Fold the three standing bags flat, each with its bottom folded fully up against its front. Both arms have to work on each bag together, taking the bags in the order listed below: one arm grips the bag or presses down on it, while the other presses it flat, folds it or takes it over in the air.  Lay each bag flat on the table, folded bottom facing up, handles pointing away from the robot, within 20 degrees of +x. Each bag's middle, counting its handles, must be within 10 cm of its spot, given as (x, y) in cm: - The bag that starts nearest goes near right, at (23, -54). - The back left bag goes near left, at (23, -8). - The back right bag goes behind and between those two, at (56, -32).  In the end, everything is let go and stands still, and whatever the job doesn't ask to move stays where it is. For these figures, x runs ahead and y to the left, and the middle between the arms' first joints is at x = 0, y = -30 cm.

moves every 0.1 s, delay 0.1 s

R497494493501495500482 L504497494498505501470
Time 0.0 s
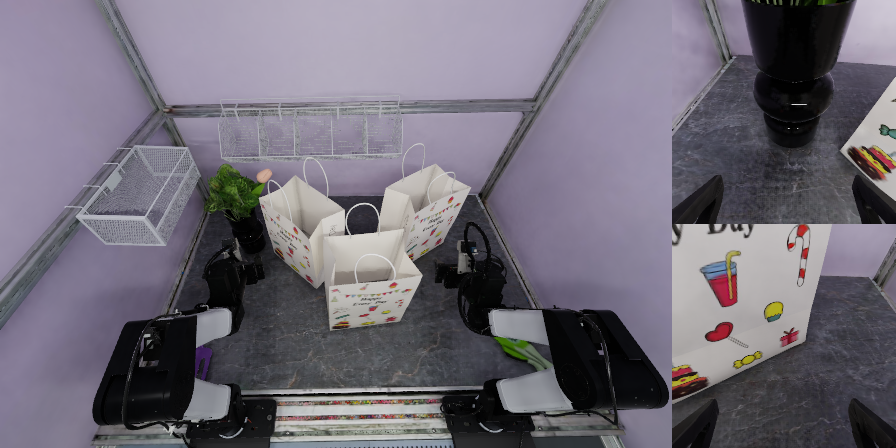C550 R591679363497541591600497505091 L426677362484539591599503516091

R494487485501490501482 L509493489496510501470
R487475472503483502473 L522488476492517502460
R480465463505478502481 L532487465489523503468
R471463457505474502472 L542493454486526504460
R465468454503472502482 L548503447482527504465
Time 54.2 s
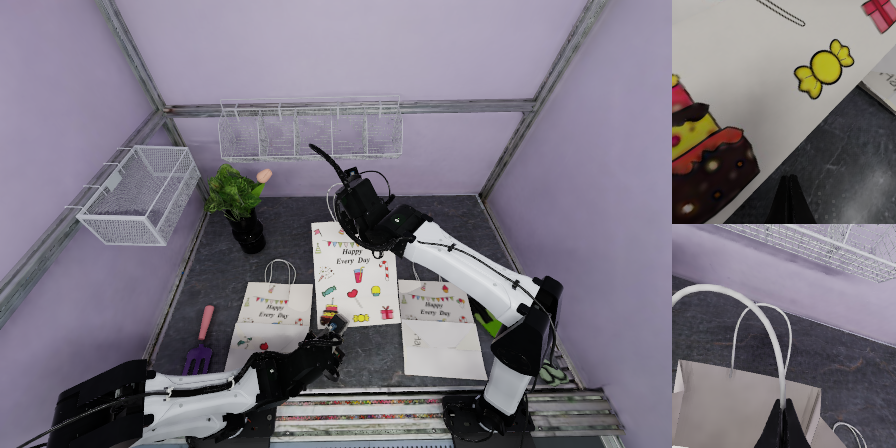C550 R517629372495556583595476522002 L503685307554557562575502434000

R500514515 L501475502497500502500
R500518520496500500498 L502475508496500502500
R502521524496500500498 L499486513495501505500
R503521527496500501498 L497492517494502506500
R503521527497500501498 L500493520494504506500
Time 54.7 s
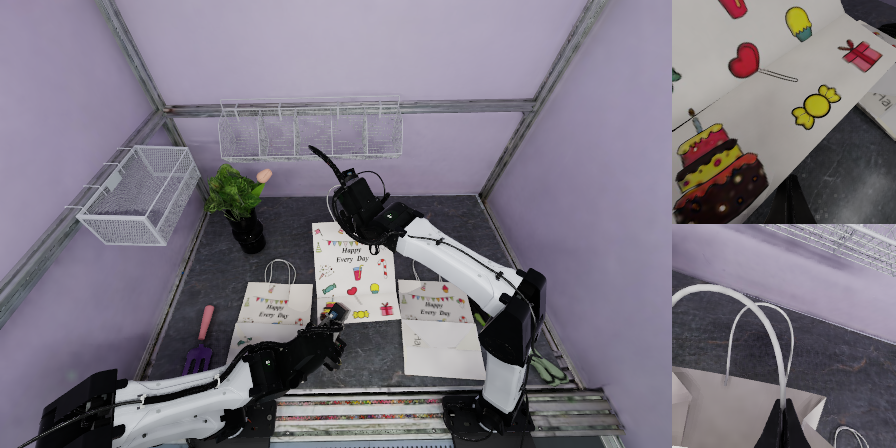C550 R517636378497559581594475522002 L504676311553557562576501435000

R502521527497499501498 L502494523495505505500
R502520527497499502498 L504497525495506505500
R502519528497498502498 L506499525495506504500
R503517528497499502498 L508495527495507504500
R504514528 L509491528495508503500
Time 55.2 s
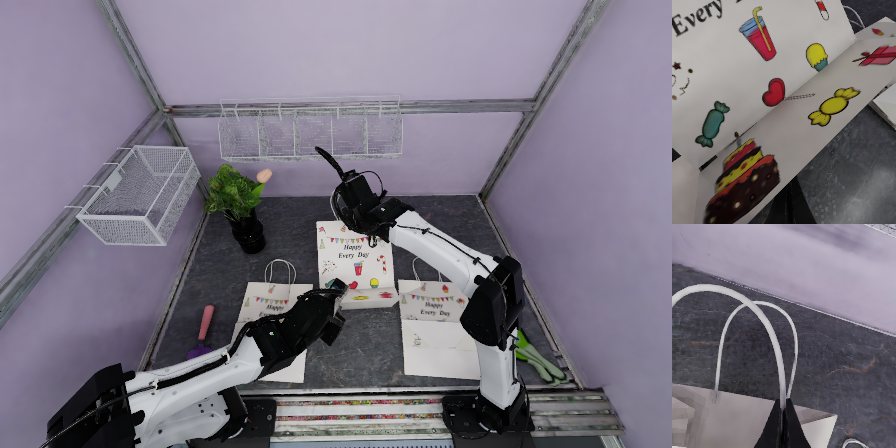C550 R519646387499564577594475522002 L502674323548564560576502436000

R505513527499501502498 L509490530495508502500
R506512525498501502498 L510492530495508502500
R506512525498501502498 L510498529495508502500
R507512524498501502498 L510502528494508502500
R507514522498501502498 L509505529494507502500
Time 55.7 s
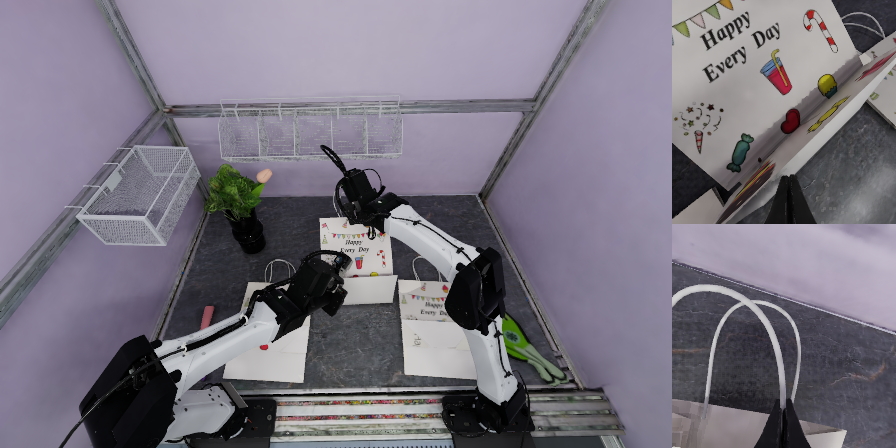C550 R521654396501567574595476521002 L503672338547568556575503434000

R507515521498501502498 L509507530495507502500
R507515520498501502498 L508508528495506502500
R507515520498501502498 L508510525495506502500
R506518521498501502498 L508510519495506502500
R506522523498500502498 L507511515495505502500
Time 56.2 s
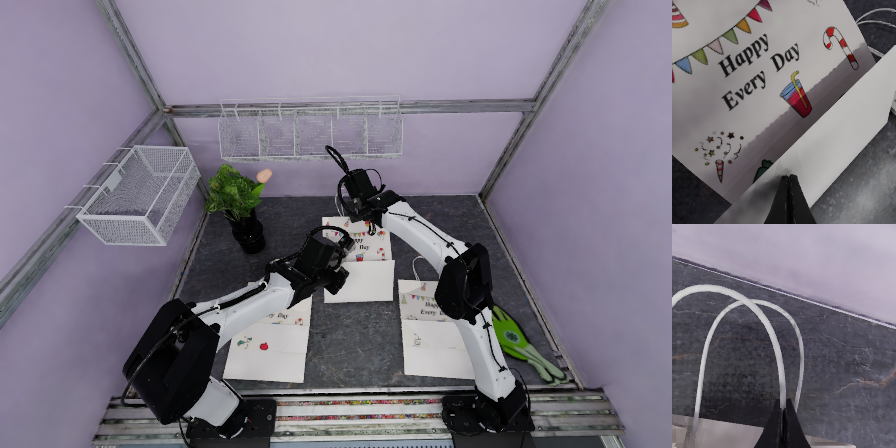C550 R523661403501571571595478521002 L504675351545572552573503432000

R505530524498500502498 L506512510494505502500
R505535525499499503498 L505513508494504501500
R504540525500498504498 L504514509494504501500
R502541525501497504498 L504516509494503501500
R501542523502497505498 L504516510495503500500
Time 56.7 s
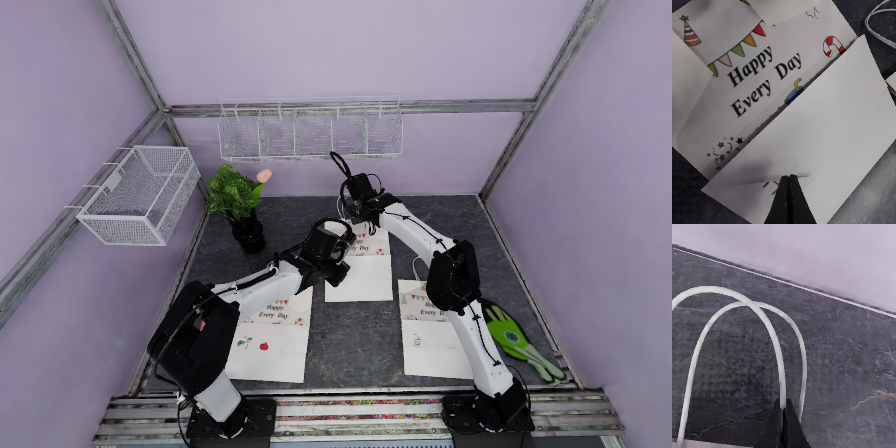C550 R524674409499574567595481523003 L505680357543576549572504431000

R500543521503497506498 L505515509496503499500
R500540518503497506498 L505516509497503499500
R499535517503497506498 L506515511498503498500
R498525515504498506498 L507511510499503497500
R498519514504499506498 L507508509499503497500
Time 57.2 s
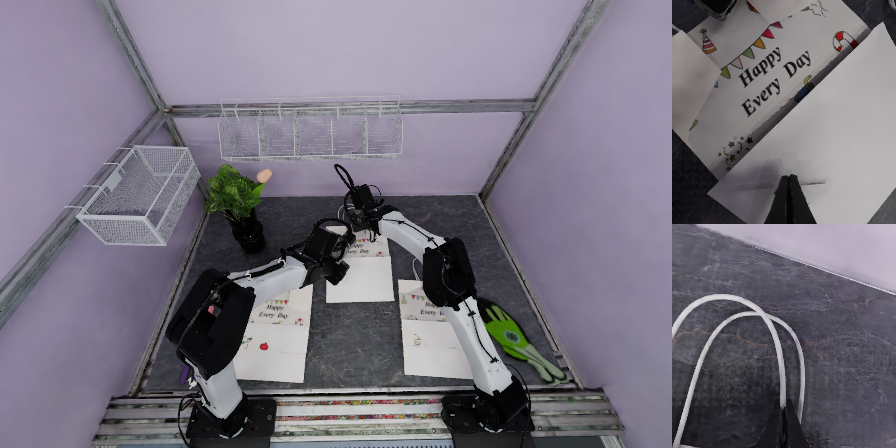C550 R524689413495576565595484527003 L504687361541579546572503430000

R499511513505500505498 L508503506500503496500
R499505512505500505498 L508501505500503496500
R500502512505500504498 L507501503499503497500
R500501512505501504498 L506503502498503497500
R500501512505501504498 L505503501498502498500
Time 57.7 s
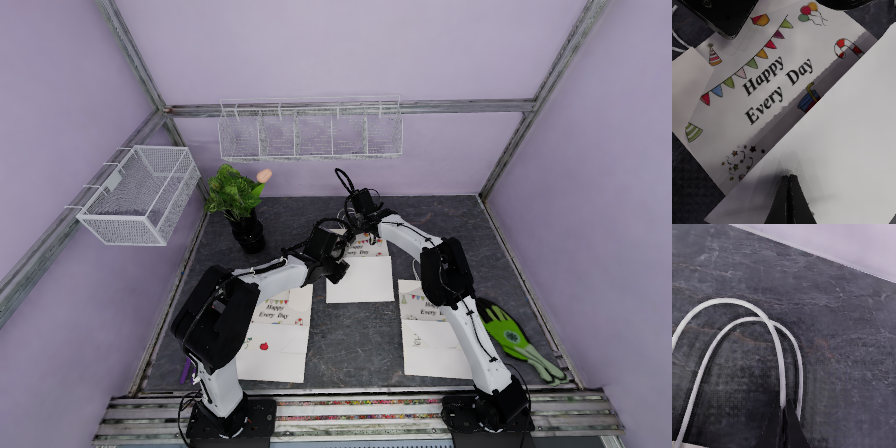C550 R524693413493576565595485528003 L504688362542578547571503430000

R500501512505501504498 L505504501498502498500
R500500511505501504498 L505504501498502498500
R500498511505501504498 L505503501498502498500
R499497510505501503498 L504504500498502498500
R499498509504501502498 L502504499
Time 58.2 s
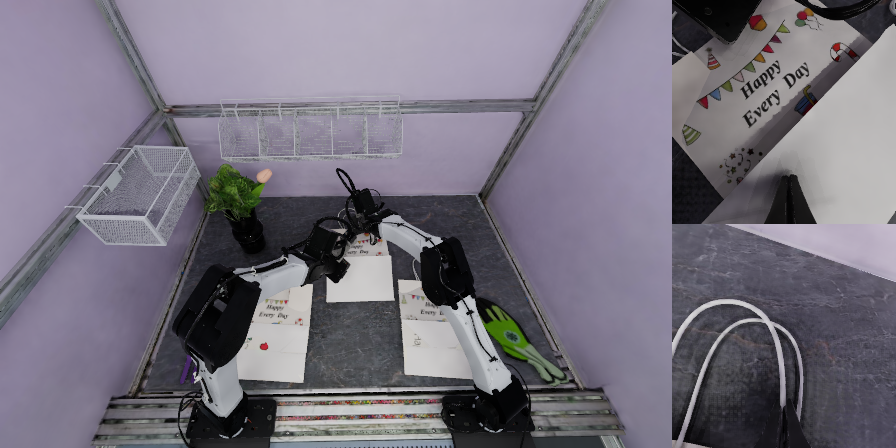C550 R524693414492576565595487528002 L506688363544577546571502429000

R499498507504501501498 L501505498
R498498506504501501498 L500505497
R499498506503501501498 L499504497
R499498505503501501498 L498504497
R499498505503501501498 L498504497
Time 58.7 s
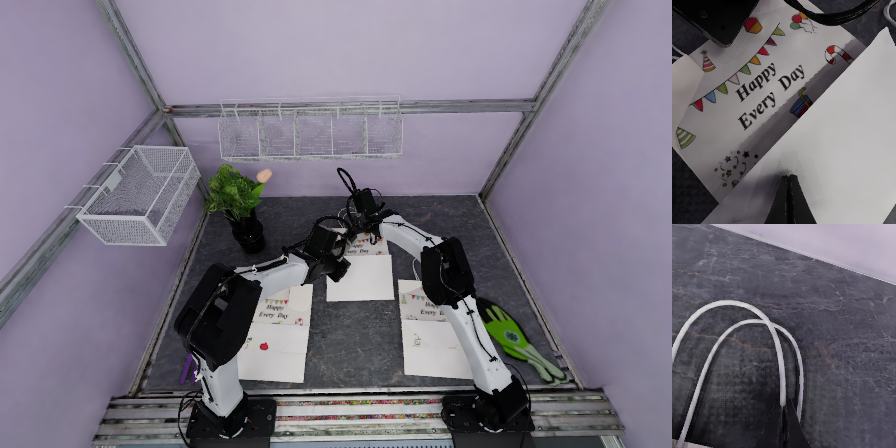C550 R524693414491575566595487528002 L506688364546576546570501429000

R499498505503501501498 L498504497
R499498505503501501498 L498504497
R499498505503501501498 L498504497
R499498505 L498504497
R499498505 L498503497
R499498505 L498503497
R499498505 L498503498
R499498505 L498503498
R499498505 L498503498
R499498505 L498503498
R499499504503501500528 L498503498
R499498504503501500528 L498503498
R501500500500501499519
R503499493496500498500 L502493504503500499500
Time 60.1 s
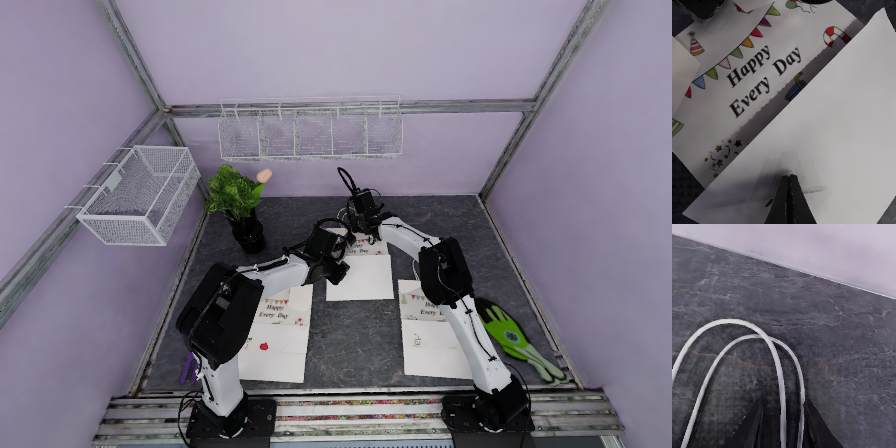C550 R523693418489570570596488526029 L505691362544579542570499428000

R503497491495500498500 L504488508505500498500
R503497491495499498500 L504487508505500498500
R503497491495500498500 L504488507505500498500
R502496493496500499500 L504488507504499498500
R501488493497500499500 L504494506504500498500
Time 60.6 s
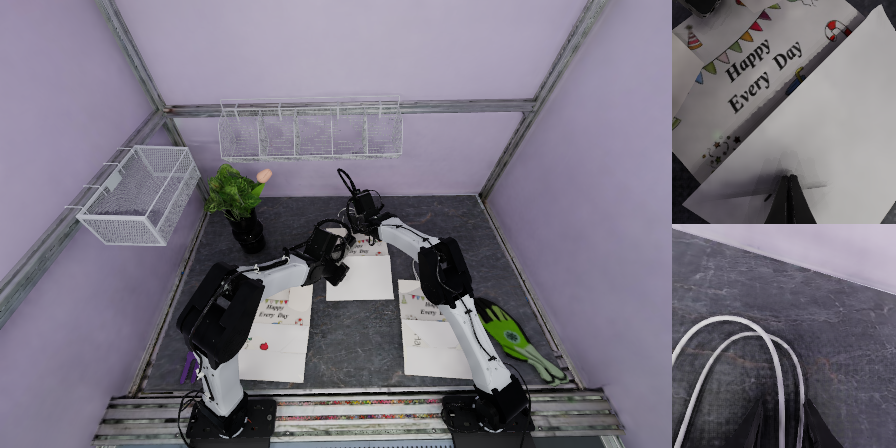C550 R524695417490571570596487526029 L505692361544580542570499428000

R500479493 L504501505503500498500
R499462489 L503507503
R498444486 L502515501
R498434484502500501515 L500522498
R498431483504500502515 L500525497
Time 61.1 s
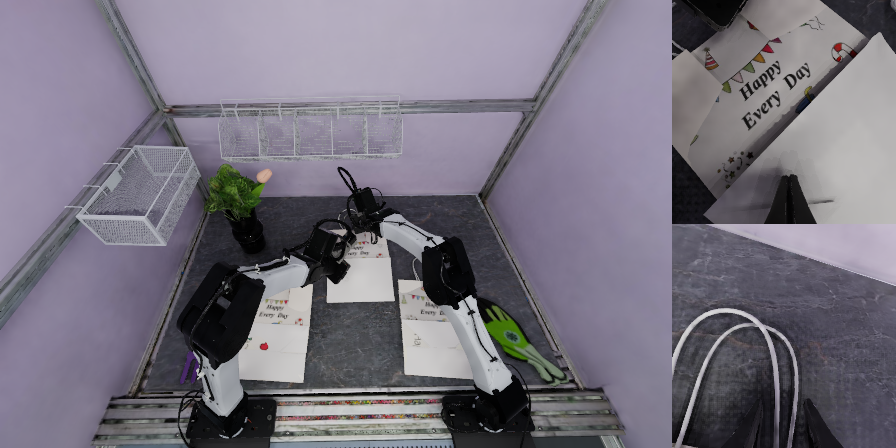C550 R526692414493575565595486527029 L506690364545576546570501429000

R496446484503499502514 L499523497
R495464485501499501506 L499520497
R497484487 L499517496
R498495488 L499514496
R497495491 L499500495
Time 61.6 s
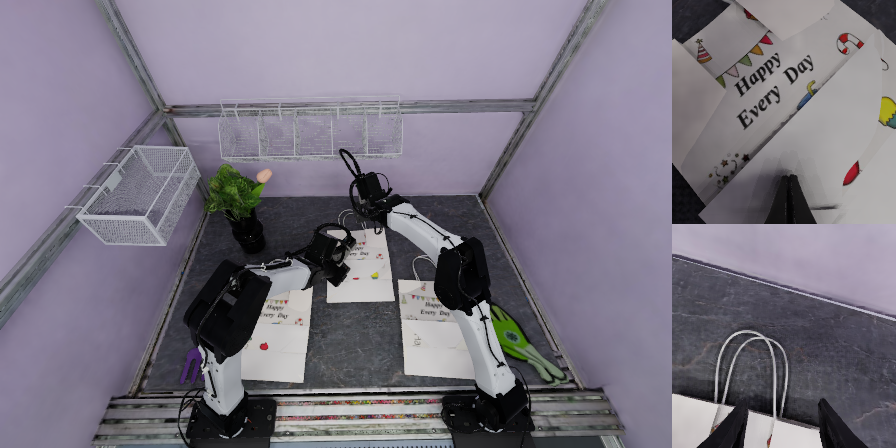C550 R526672410491573568596487526049 L506695364546576546570501429000

R496493494 L499487495497500501500
R495492495 L499464495497500501500
R495491496 L499440496
R500491490 L499442497
R505492484501499501500 L497459495500499500500
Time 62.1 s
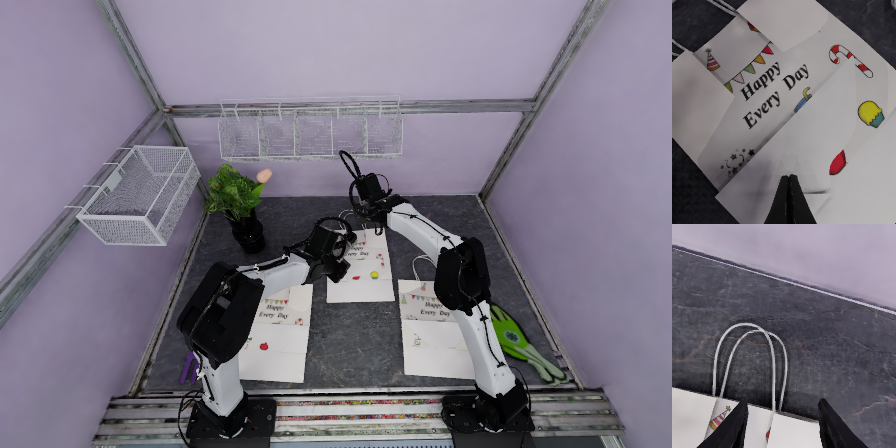C550 R526673409492574566596487526049 L506689363545578544570501429000

R518490473499500501500 L486482483496498502500
R526485469500501503500 L476494475494496504500
R533479467501502504500 L464486464495495503520
R536474469502502504500 L455477457497494502520
R535472474503503504507 L450472454498494500535
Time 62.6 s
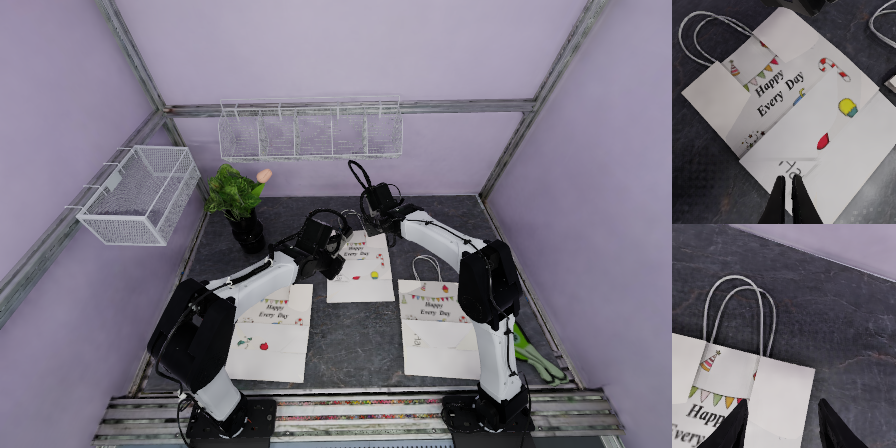C550 R536673394495579561596486526049 L500675358543577547571502430012

R532474475504503504507 L450474453497495500521
R525479477505503503507 L456482457496496501531
R521484478505503502500 L463489459495497501521
R515487486506504502500 L475498466494499500511
R513488492507505501500 L483503473493500500500
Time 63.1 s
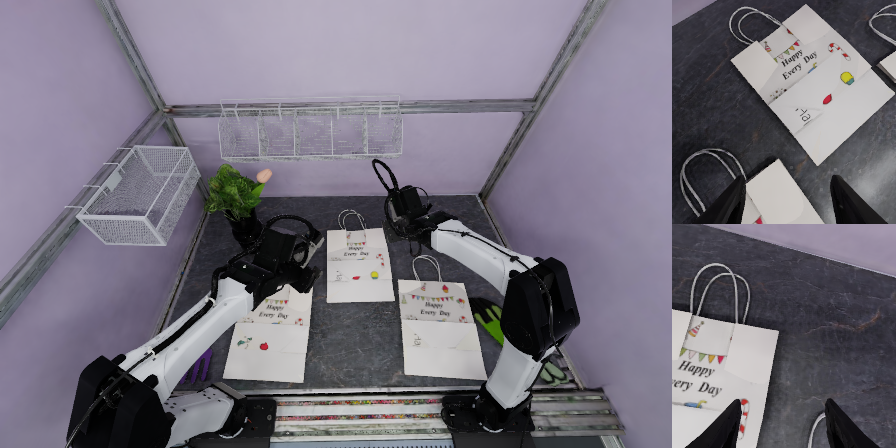C550 R548664384496577564597487521058 L483662345540575553577504436059

R509492498507504501500 L492506482494501500500
R505495502505503501500 L497507487494502500500
R502496504504501501500 L499507489495502499500
R501496504503501501500 L500505491496502499500
R501497504503501501500 L501504492497501499500
